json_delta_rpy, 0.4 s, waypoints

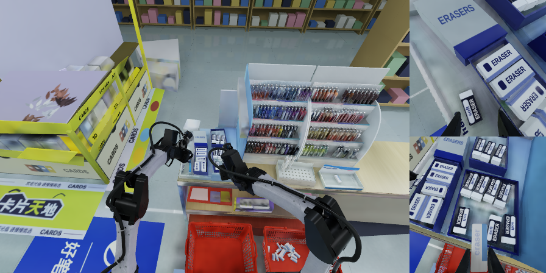R 432 -62 152, 73 13 -67, 21 -98 5, 16. L 552 121 88, 49 -47 -73, -61 -78 10, 36. Camera -62 42 892, 68 -1 -74, -1 -100 0

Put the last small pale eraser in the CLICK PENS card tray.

{"right": {"position": {"x": -57.1, "y": -103.8, "z": -10.8}, "rotation": {"roll": 0.5, "pitch": 0.5, "yaw": -3.8}, "grip": 0.02}, "left": {"position": {"x": 9.8, "y": 1.8, "z": -20.4}, "rotation": {"roll": 0.6, "pitch": 0.3, "yaw": 1.4}, "grip": 0.37}}
